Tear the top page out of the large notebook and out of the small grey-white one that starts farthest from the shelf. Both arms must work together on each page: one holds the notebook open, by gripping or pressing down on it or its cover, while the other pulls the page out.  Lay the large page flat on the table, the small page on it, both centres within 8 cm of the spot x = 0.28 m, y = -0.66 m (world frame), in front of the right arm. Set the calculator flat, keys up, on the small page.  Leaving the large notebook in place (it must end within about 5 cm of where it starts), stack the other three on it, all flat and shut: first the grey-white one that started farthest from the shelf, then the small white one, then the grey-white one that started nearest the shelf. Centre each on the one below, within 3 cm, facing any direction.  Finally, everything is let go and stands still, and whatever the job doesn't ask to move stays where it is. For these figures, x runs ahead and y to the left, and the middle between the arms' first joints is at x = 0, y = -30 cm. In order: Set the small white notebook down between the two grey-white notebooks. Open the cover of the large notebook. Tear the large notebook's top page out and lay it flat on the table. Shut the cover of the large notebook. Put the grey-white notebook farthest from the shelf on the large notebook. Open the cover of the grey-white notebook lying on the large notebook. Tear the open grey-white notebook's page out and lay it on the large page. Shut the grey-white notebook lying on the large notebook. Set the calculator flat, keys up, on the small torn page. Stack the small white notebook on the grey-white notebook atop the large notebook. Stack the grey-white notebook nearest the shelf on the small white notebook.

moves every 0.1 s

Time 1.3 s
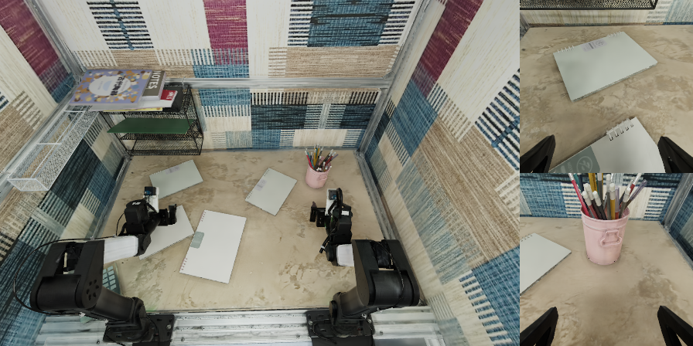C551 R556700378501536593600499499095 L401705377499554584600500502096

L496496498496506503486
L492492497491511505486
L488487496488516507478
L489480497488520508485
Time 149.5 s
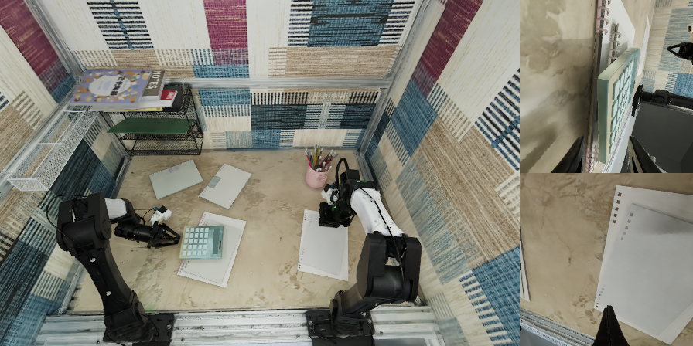C551 R545697354463592509593537496000 L420715346591542496542409501041

R537504474488499495500
R538504473487499495500
R546504473487500495500
R537502474488500496500
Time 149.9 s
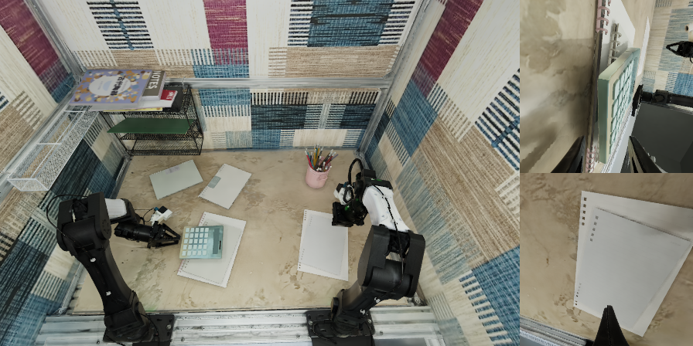C551 R559698355469594510595532495000 L420715346591542496542409501041

R534503472488499497500
R535503472487499497500
R540504473487500497500
R533504472487501498500
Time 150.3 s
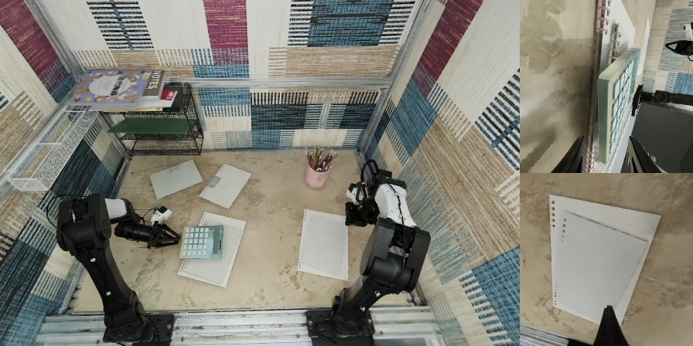C551 R571699356473596509596527495000 L420715346591542496542409501041

R525504471488500499500
R520503471488500499500
R519502472488501500500
R517502473488501500500
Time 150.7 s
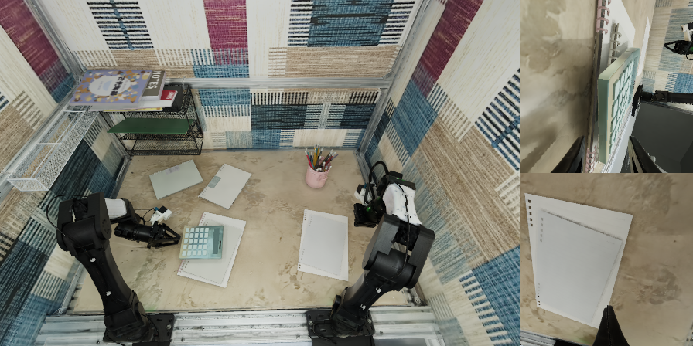C551 R578701356477597509597524496000 L420715346591542496542409501041

R514502473488501501500
R510502473488501501500
R508502473488502502500
R507501473488502502500
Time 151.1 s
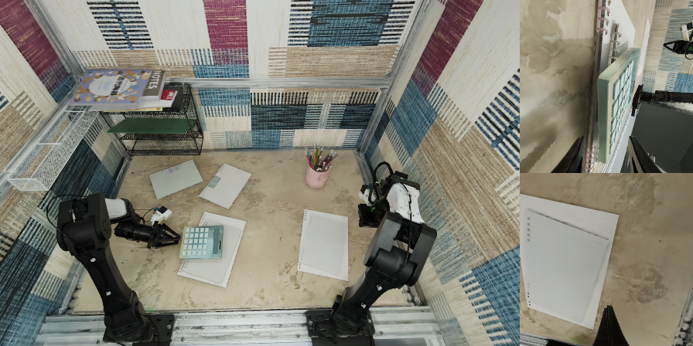C551 R583701356479597509598521496000 L420715346591542496542409501041

R508501473488502502500
R508501473488502502500
R504501473488502503500
R501501473488502503500
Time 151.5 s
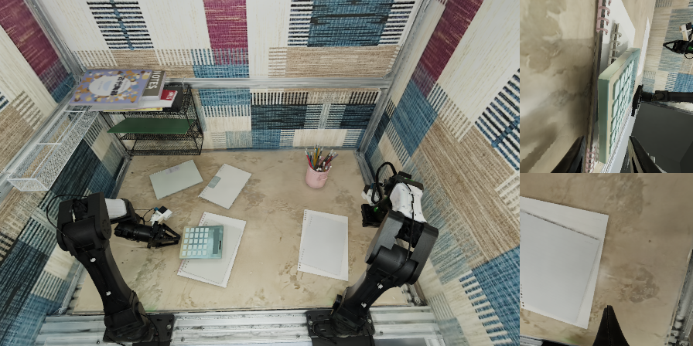C551 R585702356481598508598520496000 L420715346591542496542409502041

R498500473488502504500
R498500473489503504500
R497500473489503504500
R497500472489503504500
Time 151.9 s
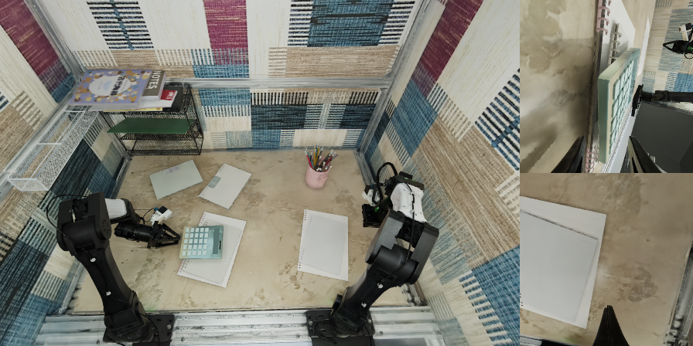C551 R586702355481598508598519496000 L420715346591542496542409502041

R496500474489502504500
R493500477490501504500
R492499482492500504500
R493499487494500503500
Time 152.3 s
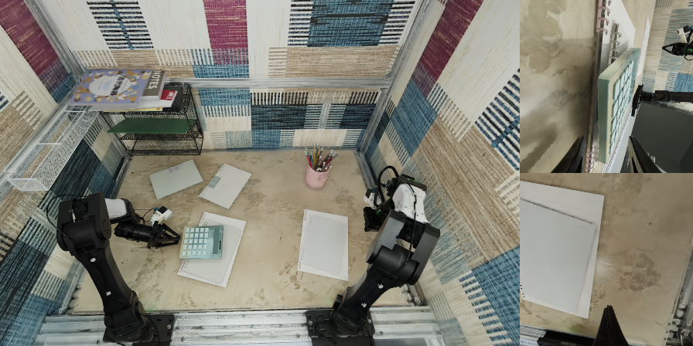C551 R586702351480598503598520493000 L420715346591542496542409502041

R495500491496500503500
R497500495
R498500498
hold
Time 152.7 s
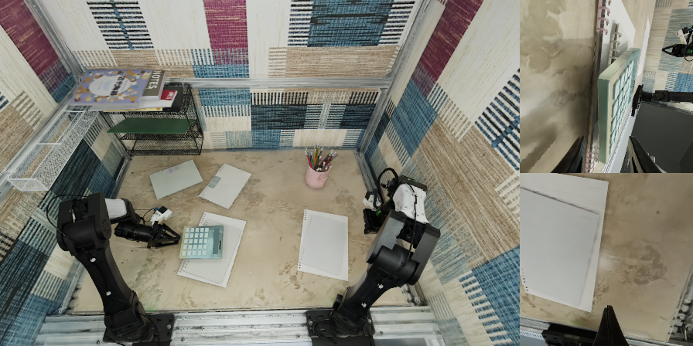C551 R585702349478597499597522492000 L420715346591542496542409502041

hold
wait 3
L508502499500497499500
L517504497500495499500
L521504497501495499500
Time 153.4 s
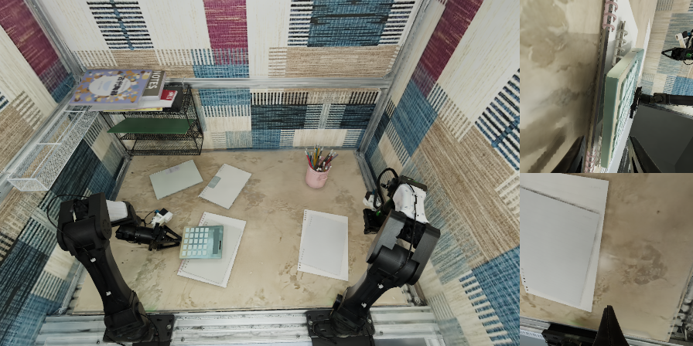C551 R585702349477597499597522492000 L421717345591542498542409505041

L521499502503497500500
L518495510506498501500
L517495510506498501500
L513496506505498500500
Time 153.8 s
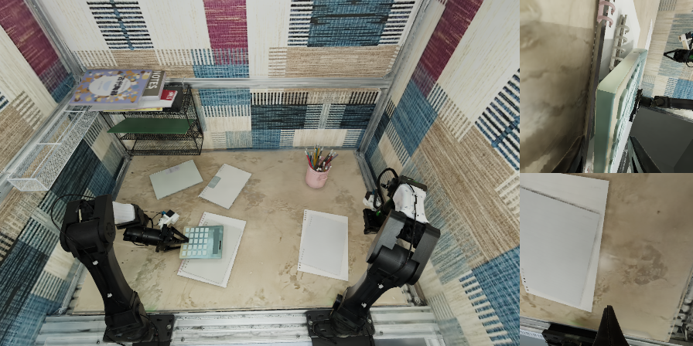C551 R585702349477597499597523492000 L428718344591542498542410507041

L507495505505498500500
L503492505505498498500
L502488504505499497500
L502484503505499494492
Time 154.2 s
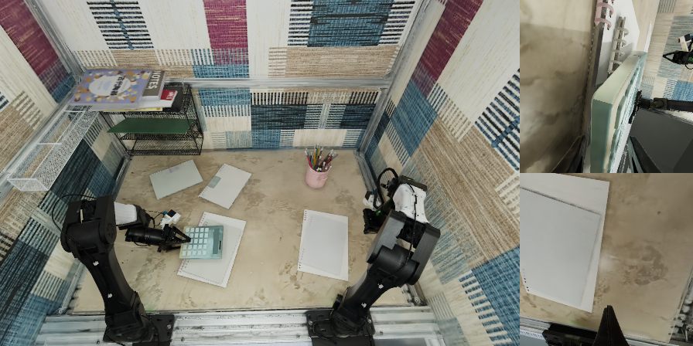C551 R585702349477597499597523492000 L429718345591541499541409507039

L501481502505500492492
L502479503505500492489
L501480503504500491493
L502483501503499491490
